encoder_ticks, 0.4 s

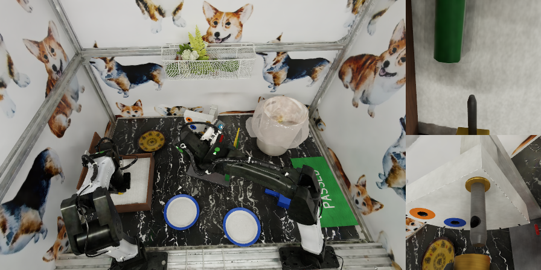R joints 59 115 109 -38 53 76, 377 67 270, 90 -3 -44, -29 -79 -55, 24. L joints 18 88 60 -59 -7 9, 249 404 94, 2 13 -99, 15 -98 -12, 20. Camera -128 69 894, 63 -1 -77, -3 -100 -1
2720,3356,3286,1616,2646,2913,24,2247,3044,2733,1376,1970,2147,20

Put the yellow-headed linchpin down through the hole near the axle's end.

2719,3358,3286,1608,2671,2913,0,2151,3091,2773,1343,1990,1779,0
